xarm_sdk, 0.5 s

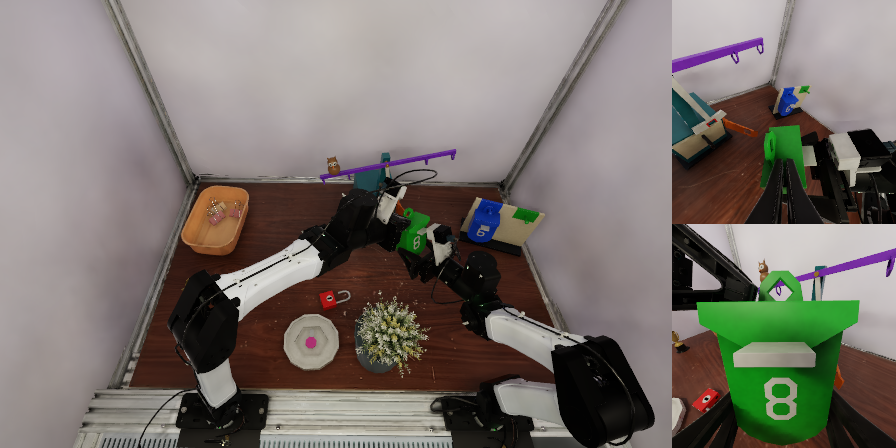R 346 -142 191, 78 61 -14, 61 -79 -3, 70. L 348 -105 276, 51 -79 -34, -75 -60 27, 4. Camera -147 63 894, 62 -1 -79, 0 -100 2
right.set_servo_cartesian([345.6, -141.8, 190.7, -168.4, -81.8, 26.3])
right.set_gripper_position(638)
left.set_servo_cartesian([348.0, -105.2, 275.7, 141.2, -64.3, -15.5])
left.set_gripper_position(37)

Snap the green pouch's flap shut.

right.set_servo_cartesian([347.5, -141.3, 196.8, -169.4, -83.3, 27.3])
right.set_gripper_position(543)
left.set_servo_cartesian([347.2, -105.1, 288.1, 143.2, -62.2, -18.3])
left.set_gripper_position(30)
